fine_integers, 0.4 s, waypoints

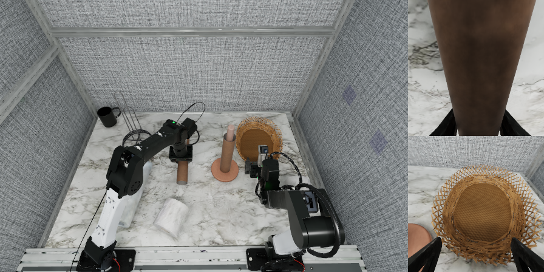R 378 -298 83, 91 -4 -41, -1 -100 6, 91. L 397 46 43, 5 -4 -100, 0 -100 4, 49. Camera -120 -50 882, 62 0 -78, -1 -100 0
37840,-29762,8331,25859,383,16783,9100,39738,4603,4284,31045,2,711,4937

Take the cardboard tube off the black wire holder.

37845,-29763,8341,25856,381,16788,9100,38516,5091,2986,31429,-55,-173,4586
